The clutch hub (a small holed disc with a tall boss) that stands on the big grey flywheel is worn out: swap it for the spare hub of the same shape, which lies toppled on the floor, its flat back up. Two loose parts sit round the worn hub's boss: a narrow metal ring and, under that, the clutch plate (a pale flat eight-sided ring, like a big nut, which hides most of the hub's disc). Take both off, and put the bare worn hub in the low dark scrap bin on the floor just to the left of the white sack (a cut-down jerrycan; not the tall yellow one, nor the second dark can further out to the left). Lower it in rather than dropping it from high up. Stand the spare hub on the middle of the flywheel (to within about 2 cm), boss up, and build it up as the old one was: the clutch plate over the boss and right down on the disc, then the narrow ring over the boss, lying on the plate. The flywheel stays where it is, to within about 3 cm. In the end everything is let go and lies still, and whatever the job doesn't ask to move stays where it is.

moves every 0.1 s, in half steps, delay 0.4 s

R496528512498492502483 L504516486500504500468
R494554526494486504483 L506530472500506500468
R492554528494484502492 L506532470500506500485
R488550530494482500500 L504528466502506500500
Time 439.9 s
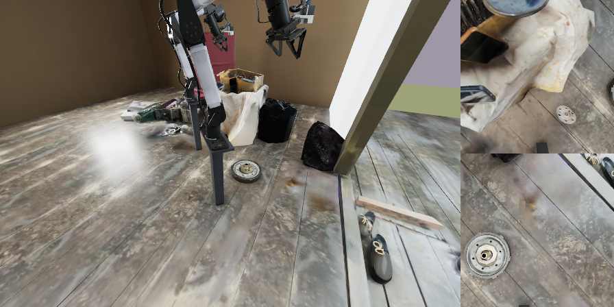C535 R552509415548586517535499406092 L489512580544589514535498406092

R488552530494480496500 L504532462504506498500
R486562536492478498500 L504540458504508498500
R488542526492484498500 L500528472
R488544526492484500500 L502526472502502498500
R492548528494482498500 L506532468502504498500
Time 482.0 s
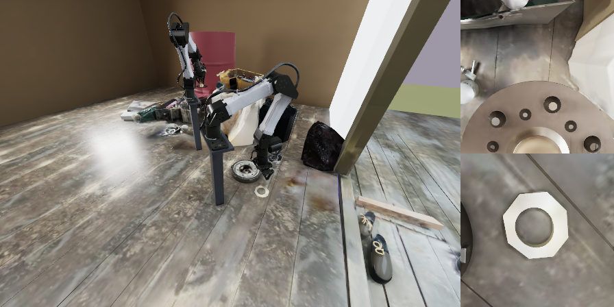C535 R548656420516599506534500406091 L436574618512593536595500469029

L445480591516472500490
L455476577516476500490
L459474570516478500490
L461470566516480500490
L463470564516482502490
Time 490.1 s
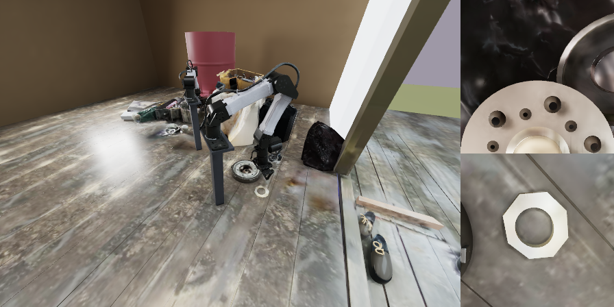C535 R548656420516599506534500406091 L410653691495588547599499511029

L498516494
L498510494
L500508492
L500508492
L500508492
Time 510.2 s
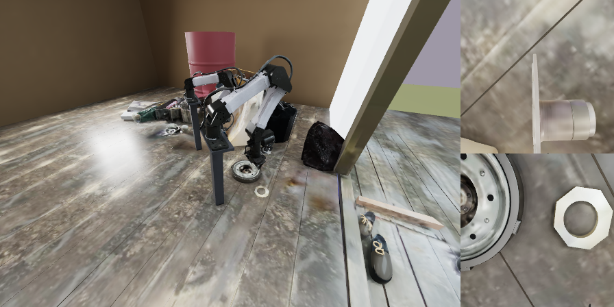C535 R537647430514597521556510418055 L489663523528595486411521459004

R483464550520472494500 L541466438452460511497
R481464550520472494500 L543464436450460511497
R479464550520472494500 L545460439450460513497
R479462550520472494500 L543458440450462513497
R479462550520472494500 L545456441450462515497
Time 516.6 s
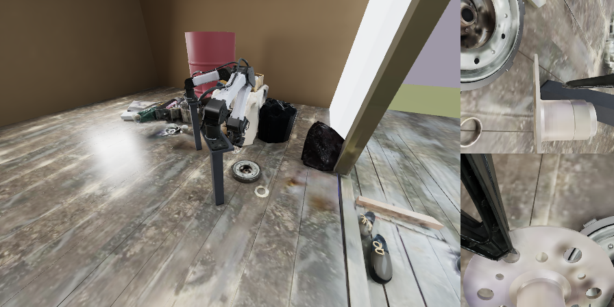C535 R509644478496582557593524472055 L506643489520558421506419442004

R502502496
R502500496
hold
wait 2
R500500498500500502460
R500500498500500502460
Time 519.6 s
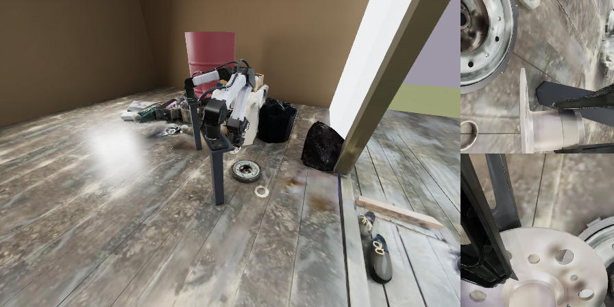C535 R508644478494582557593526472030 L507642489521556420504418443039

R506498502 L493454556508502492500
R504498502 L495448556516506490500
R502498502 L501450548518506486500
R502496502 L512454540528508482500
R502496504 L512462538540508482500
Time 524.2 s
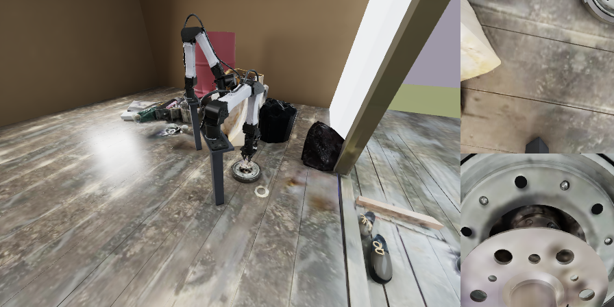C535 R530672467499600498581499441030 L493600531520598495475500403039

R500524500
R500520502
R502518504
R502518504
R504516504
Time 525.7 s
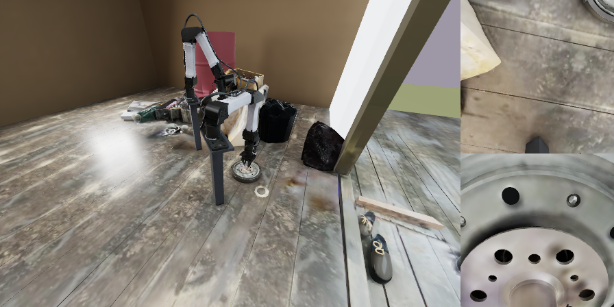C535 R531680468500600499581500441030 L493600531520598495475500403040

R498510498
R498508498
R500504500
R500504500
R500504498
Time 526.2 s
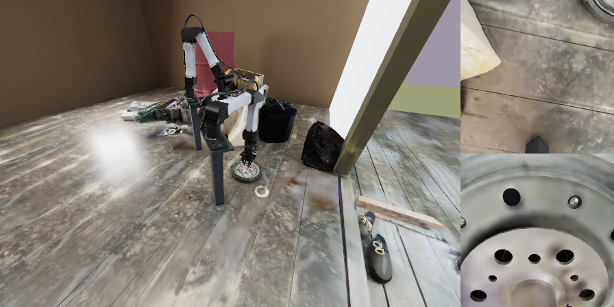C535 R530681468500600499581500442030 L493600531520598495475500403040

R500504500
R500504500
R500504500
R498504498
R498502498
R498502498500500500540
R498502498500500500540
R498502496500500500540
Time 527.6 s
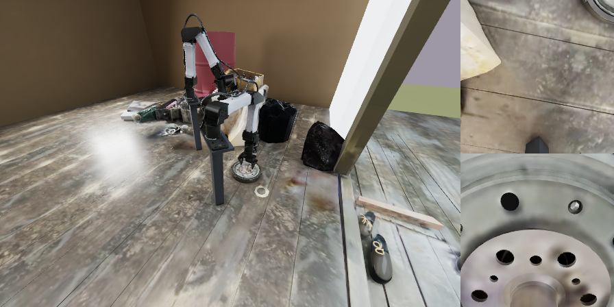C535 R531682468500600500581500442090 L493600531520598495475500403040

R506486510
R516474522
R520442526
R526408536506500494500
R538406510508508494500
R548420485508514494500
R540452470506516496500
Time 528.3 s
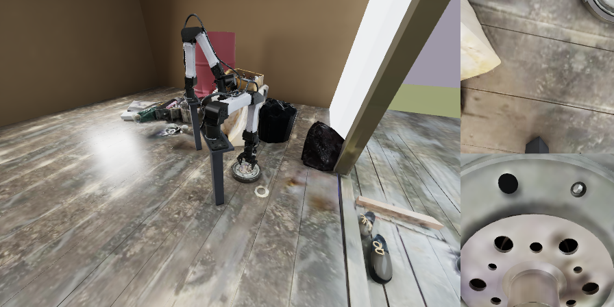C535 R529681467497600496581500442091 L493600531520598495475500403040

R535472454504516496500
R537480450504516496500
R543478450504516496500
R551478447506518494500
R555478447506518492500
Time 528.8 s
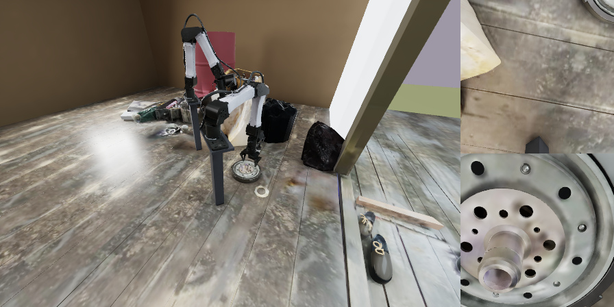C535 R534671460498600497575500434091 L493600531520598495475500403040

R553478447504518494500
R553478445504518494500
R555480445504518492500
R553480445504516492500
R553484443504516492500
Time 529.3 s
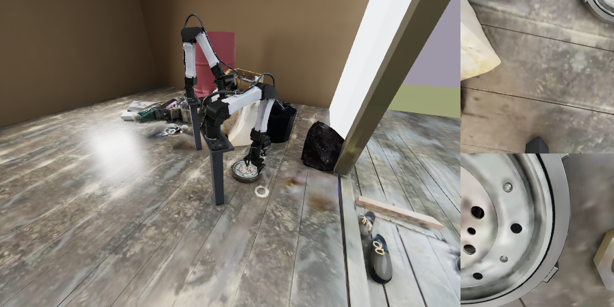C535 R539671444496600497565500424091 L493600531520598495475500403040

R551488445504514494500
R549490451502512494500
R540492462502508494500
R532504480502504494500
R528514492502502494500
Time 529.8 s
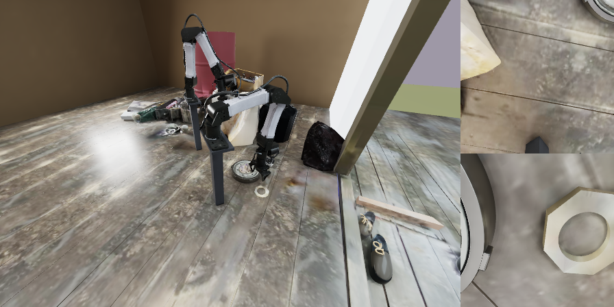C535 R545671429497600498552500415091 L493600531520598495475500403040

R522522496
R508524494
R502522494
R504520496
R508518496
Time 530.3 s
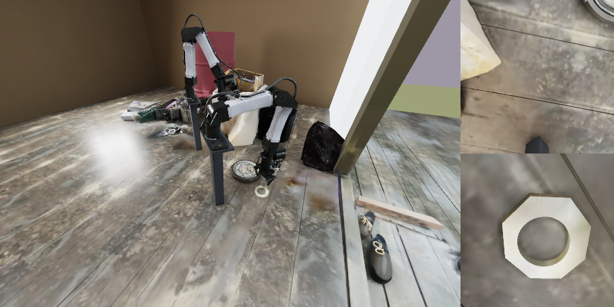C535 R551673424499600499548500412091 L493600531520598495475500403040

R508518494500502498500
R508514496
R508510498
R506504500
R504502500
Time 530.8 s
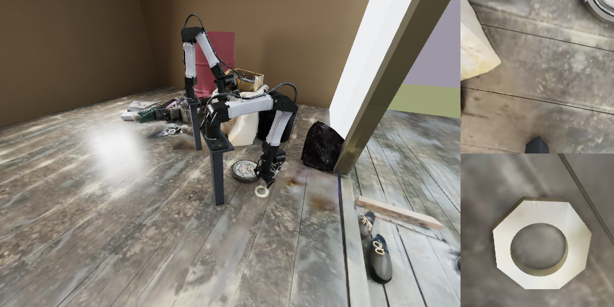C535 R551677423499600499547500412091 L493600531520598495475500403040

R504502500
R504502500
R504502500
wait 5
R500530500
R498558502500502500500
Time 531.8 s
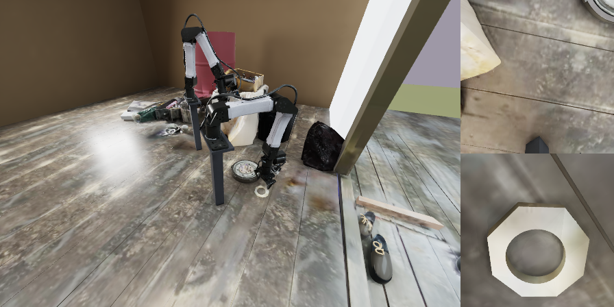C535 R552678423500600499547500412091 L493600531520598495475500403040

R492552500
R488546498
R500540502
R508538504
R500534502
R496528500
R496518500
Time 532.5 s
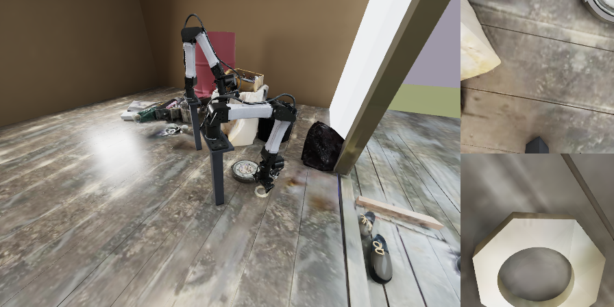C535 R551689423500600499547500412091 L493600531520598495475500403040

R496508500
R496502502
R496500502
R494500500
R494500500
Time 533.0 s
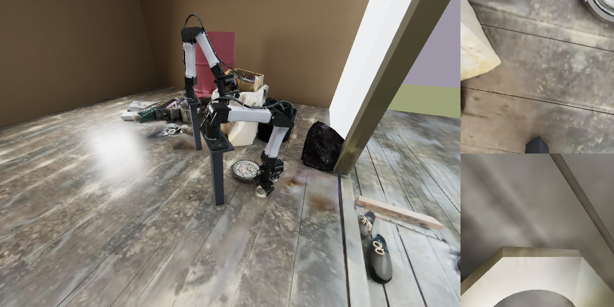C535 R552694423501600500547499412091 L493600531520598495475500403040

R494500500
R498500500
hold
R502500494
R504500490
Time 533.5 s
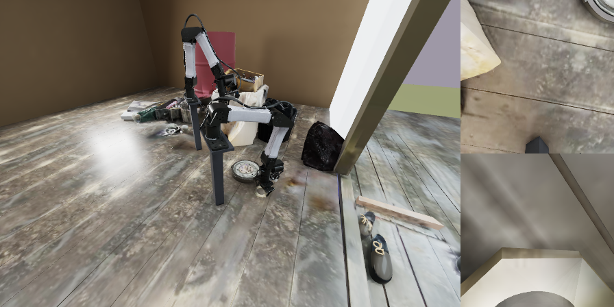C535 R552694423500600500546499411091 L493600531520598495475500403040

R508500486
R510500484
R508502488
R504506494
R502508496
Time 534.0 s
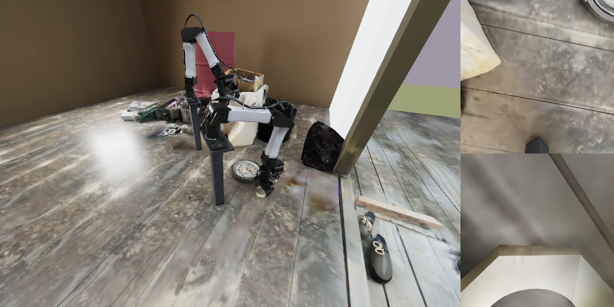C535 R552694421500600499545500411091 L493600531520598495475500403040

R500508496
R500504496
hold
hold
hold
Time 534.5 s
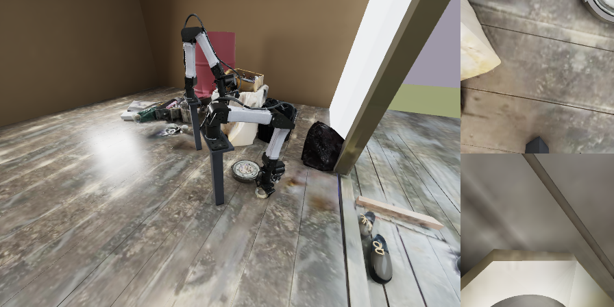C535 R553695421500600499545500411091 L493600531520598495475500403040

hold
R502502498500498500460
R502502500500500500460
R500502500500500500460
R500502500500500500460
R500502500500500500460
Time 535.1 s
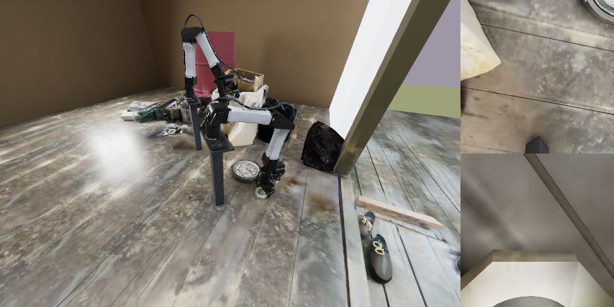C535 R553695420500600499546500411088 L493600531520598495475500403040

R514488504
R526474506
R518446514
R510420522500496496490
R516412526502496494490
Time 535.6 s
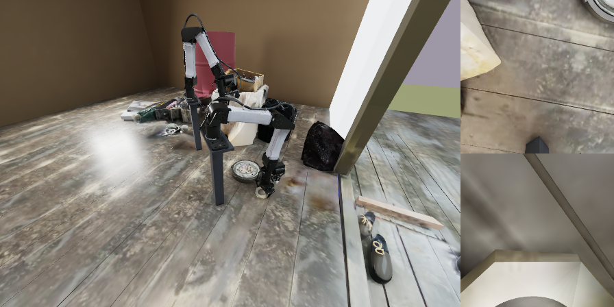C535 R553695420499600499546500411088 L493600531520598495475500403040

R526406536502496490490
R526400542504494488490
R515396546504494490490
R507404558504492490490
R501414570504490490490
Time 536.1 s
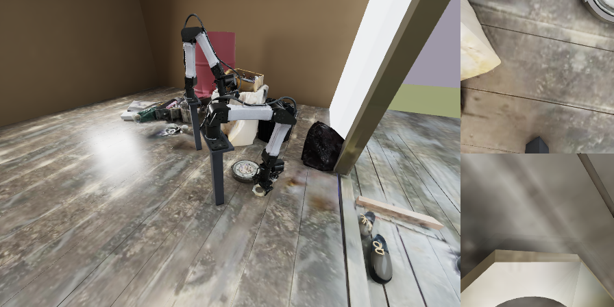C535 R548686420495600498548501412088 L493600531520598495475500403040

R497422576504488490490
R493436584504488492490
R493446588504488492490
R489450594504488492490
R481454594504490494490
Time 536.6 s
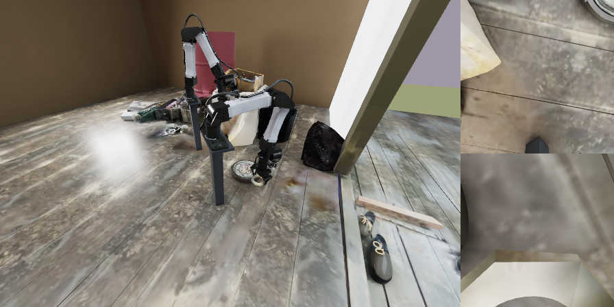C535 R544672429495600498555500417088 L493600531520598495475500403040

R481458594504490494490
R481460596504492494490
R487472600506494494490
R495482602508498490490
R501488594508500490490
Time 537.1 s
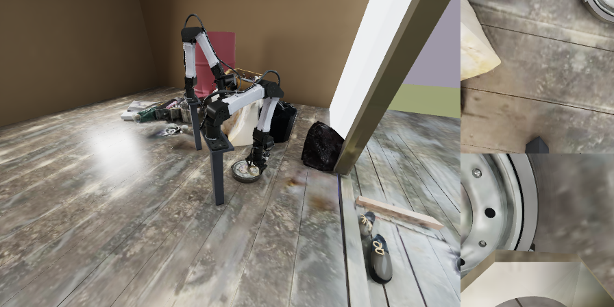C535 R538667444497600497565500424088 L493600531520598495475500403040

R493492574506502494490
R489504550
R486514532
R484518520
R484516516498502502490
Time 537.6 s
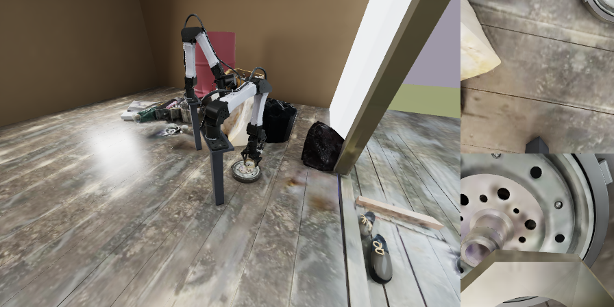C535 R535666460500600499570500428088 L493600531520598495475500403040

R488512518
R492508522
R490508520
R488508518
R488506514
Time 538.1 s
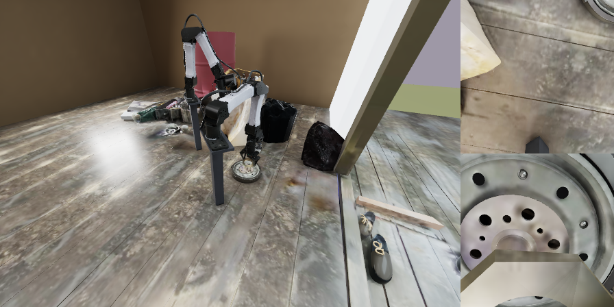C535 R533670465500600499569500428088 L493600531520598495475500403040

R490500510
R492498510
R494496510
R494496510
R492496508
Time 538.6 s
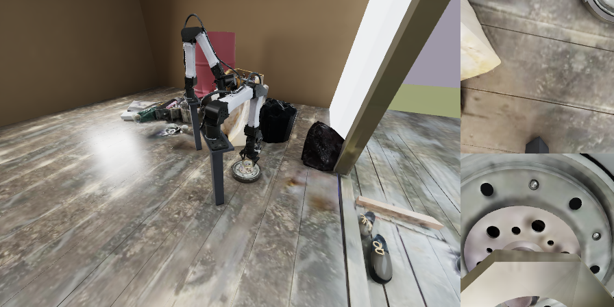C535 R532672466500600499569500428088 L493600531520598495475500403040

R494496508
R498496506
R500496504
R502496502
R502496502
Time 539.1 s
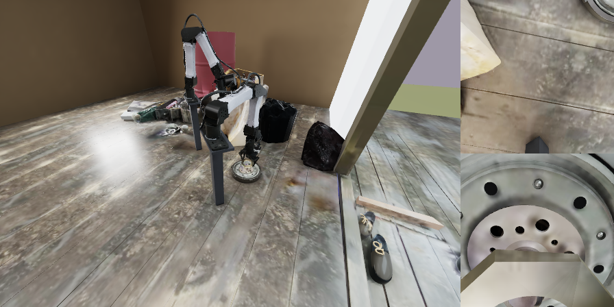C535 R531672467500600499569500428088 L493600531520598495475500403040

R502496502
R502496502
R502496502
R502496502
R502496502
R502496502
R502496502
R502496502
R502496502
R502496502
R502496502
R502496502
R504496504
R504496506
R504496506
R506510512
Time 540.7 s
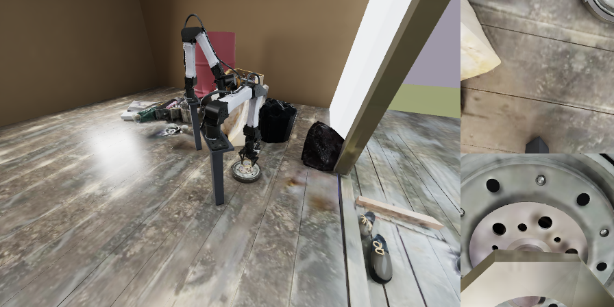C535 R531673466499600499569499427088 L493600531520598495475500403040

R506526518
R506526516
R496528504
R480532480494498504490
R478532476494498504490
R478532474494498504490
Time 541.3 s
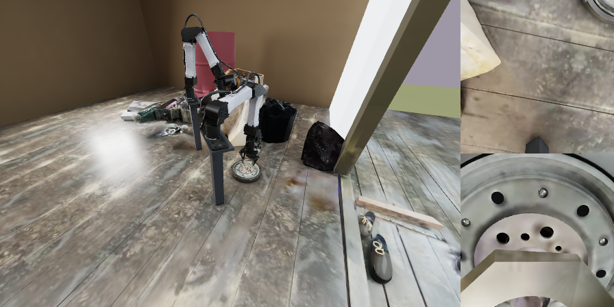C535 R534671472502600502569500428088 L493600531520598495475500403040

R478532474494500504490
R480540478494500504490
R490542490
R500528502
R504524504
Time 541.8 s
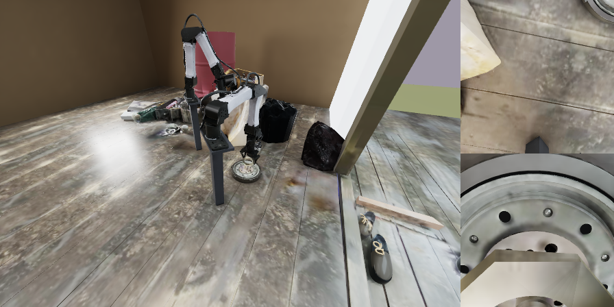C535 R532674469500600500569500428088 L493600531520598495475500403040

R504522506
R502524504
R500518500
R502516502
R504516504
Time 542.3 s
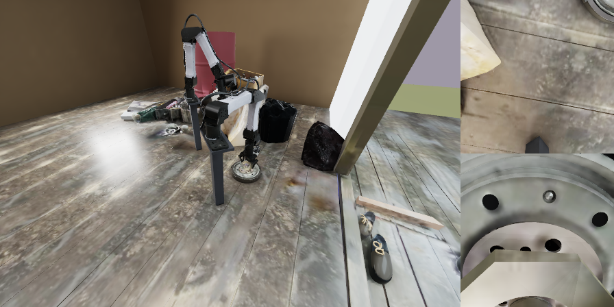C535 R531680468499600499569499428088 L493600531520598495475500403040

R506518506
R504520504
R502518502
R502512502
R504506504
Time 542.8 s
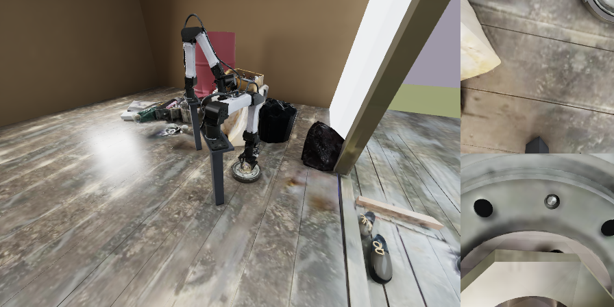C535 R531684468499600498569499428088 L493600531520598495475500403040

R506502506
R506502508
R506502506
R506502506
R504502504
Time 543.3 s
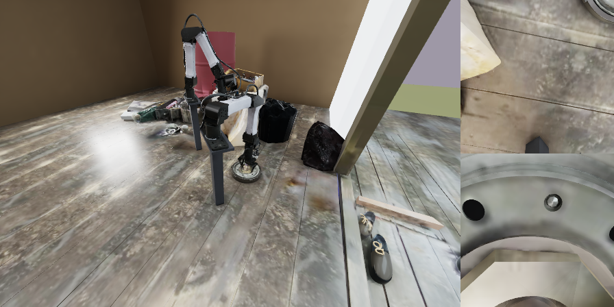C535 R531686468499600498569499428088 L493600531520598495475500403040

hold
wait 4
R500500500500500500514
hold
hold
hold
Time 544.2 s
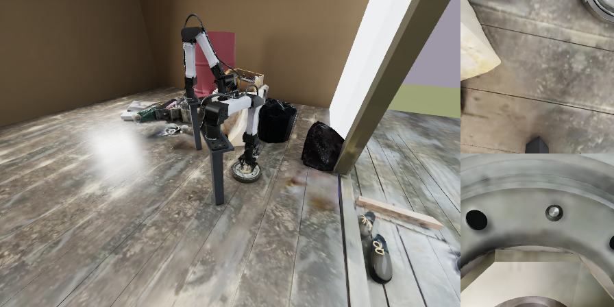C535 R531686468500600499569500428088 L493600531520598495475500403040

hold
hold
R510484512
R518470522
R518426524
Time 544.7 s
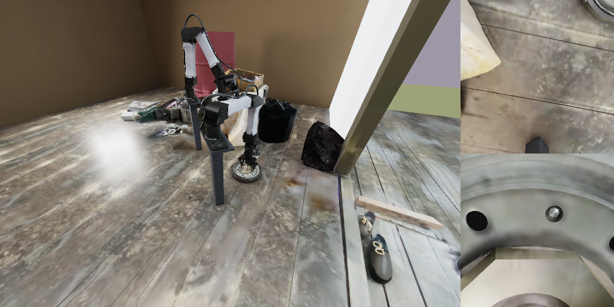C535 R531686468500600499569499428091 L493600531520598495475500403040

R520386526
R500378530506488496500
R480396532508478494500
R442438513504466498500
R420470499500458500500
R436482499500462500500
R440480505502462500500
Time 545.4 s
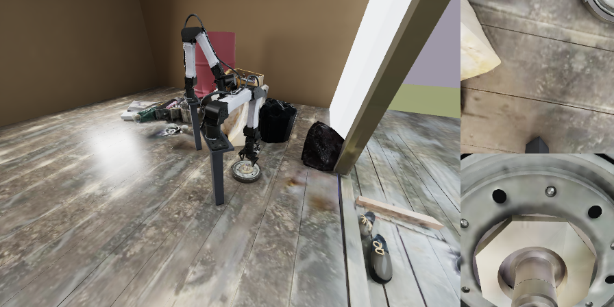C535 R529671470500600499573500432091 L493600531520598495475500403040

R440478511504460498500
R446478509504464498500
R442478511504462498500
R438476515504460498500
R446476513504464498500
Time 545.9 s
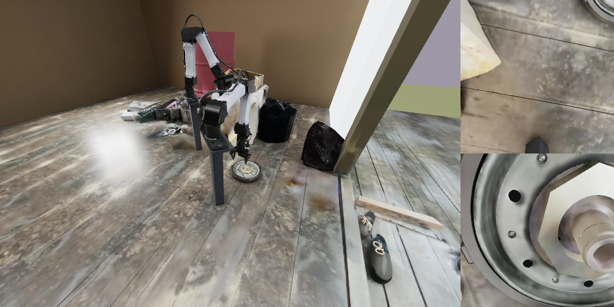C535 R514671468499600497587499450091 L493600531520598495475500403040

R442478515506462498500
R438478515506460498500
R444478513504466500500
R440480513504464500500
R444482515506466500500
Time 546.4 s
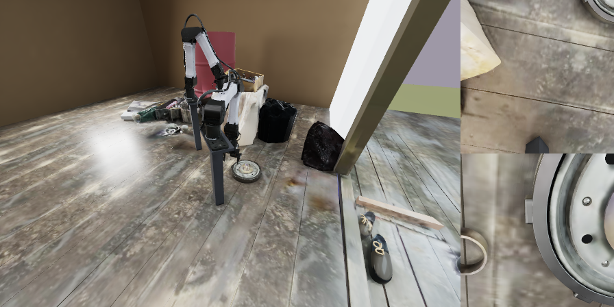C535 R500671467500600497596500473091 L493600531520598495475500403040

R444482513506466500500
R462482512504476500500
R478496510502484500500
R488506512502490500500
R488514506502490500500
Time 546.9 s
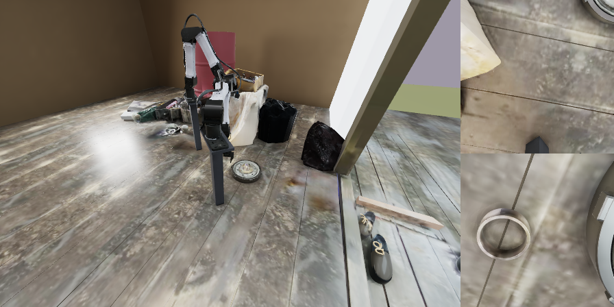C535 R486671468500600498600500498091 L493600531520598495475500403040

R490518500500492500500
R492520490498492500500
R492518490498492500500
R492516494498492500500
R492516496498492500500
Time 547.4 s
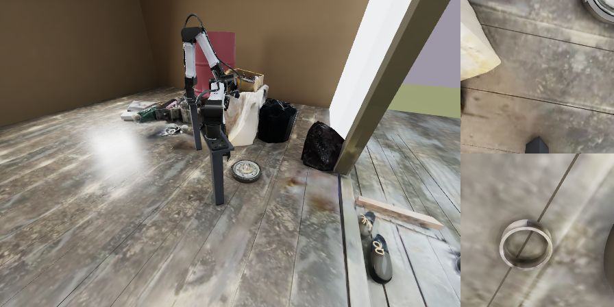C535 R484673469500600500600500504091 L493600531520598495475500403040

R494514496500494500500
R496508492
R498504492
R498502494
R498500494
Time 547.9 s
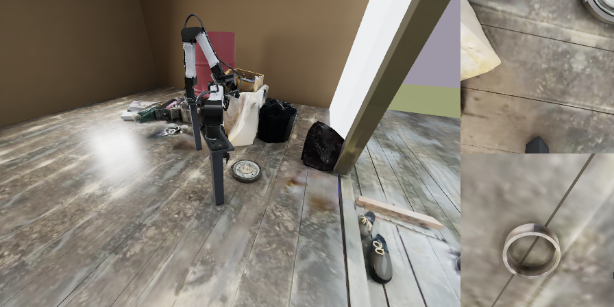C535 R482676469500600500600500506091 L493600531520598495475500403040

R498500494
R498500494
R500500494
R500500494
R500500494
R500500494
R500500494
R500500494
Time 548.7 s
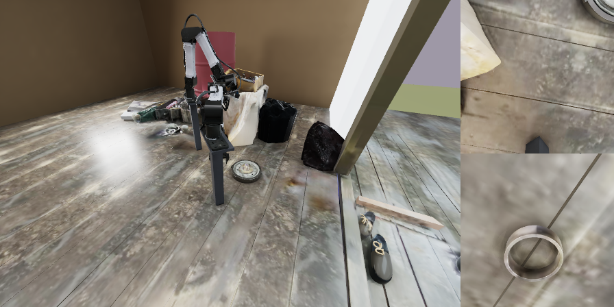C535 R482676469500600500600500507091 L493600531520598495475500403040

R500500494
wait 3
R498530498500500500484
R498552496500500500484
R496564492498500500492
R498540502
R498530518
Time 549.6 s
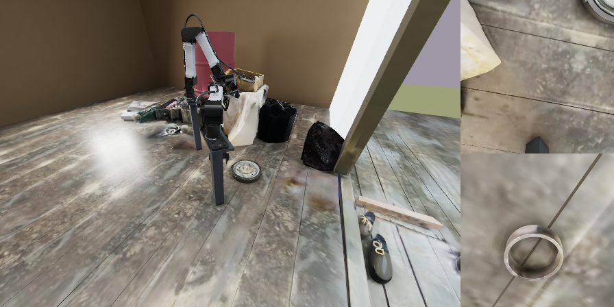C535 R482679468500600500600500508079 L493600531520598495475500403040

R498528522
R500530518
R500526510
R500522510
R500518514
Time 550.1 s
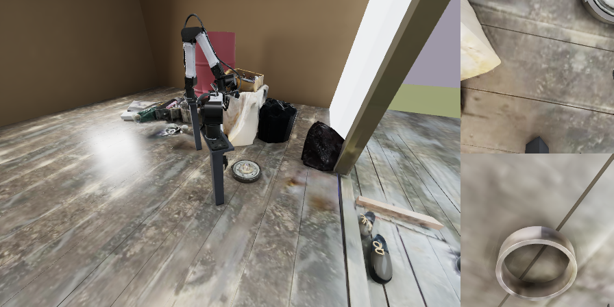C535 R482688466500600498600500508075 L493600531520598495475500403040

R500516514
R500516512
R500518510
R500512510
R500506510
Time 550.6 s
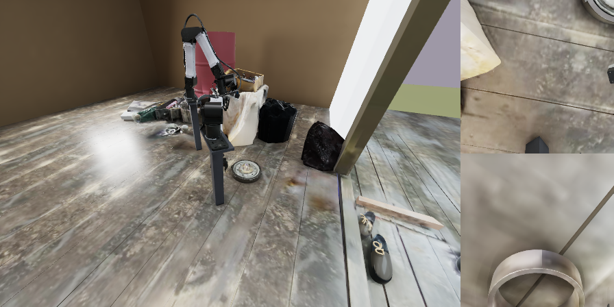C535 R482693466500600499600500508075 L493600531520598495475500403040

R500500510
R500500512
R500500510
R500500510
R500500508
